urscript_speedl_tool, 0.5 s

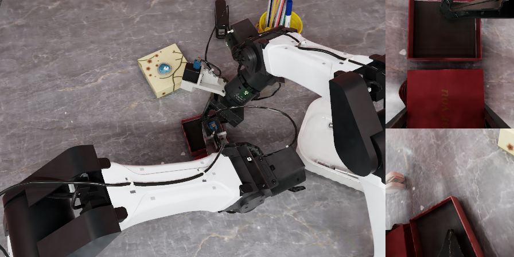R 11 687 357, -64 72 -27, 11 43 89, 0. L 42 688 239, -11 88 47, 95 -4 31, 82. Camera 710, -2 90 45, 100 2 0

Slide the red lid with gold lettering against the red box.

speedl(in_tool([-0.001, 0.000, 0.001, 0.00, 0.00, 0.00]), a=5) # right
rq_move(255) # right
speedl(in_tool([0.004, 0.000, 0.002, 0.00, 0.01, 0.00]), a=5) # left
rq_move(46) # left
